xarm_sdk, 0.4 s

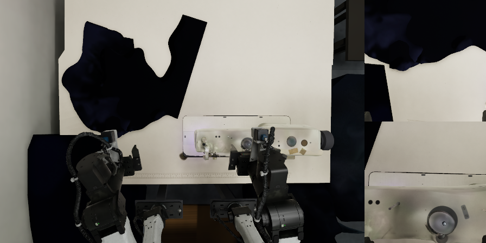R 310 -137 307, 48 1 -88, 2 -100 0, 94. L 303 263 286, 46 6 -89, 9 -100 -2, 94. Camera 406 78 993, -2 -2 -100, -1 -100 2
right.set_servo_cartesian([310.0, -136.5, 306.5, 179.9, -28.7, 1.3])
right.set_gripper_position(850)
left.set_servo_cartesian([302.5, 263.1, 286.1, -178.8, -27.5, 4.7])
left.set_gripper_position(850)

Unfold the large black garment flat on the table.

right.set_servo_cartesian([356.3, -97.1, 310.9, 179.7, -34.0, -5.3])
left.set_servo_cartesian([341.1, 308.2, 261.6, -179.5, -30.1, 7.4])
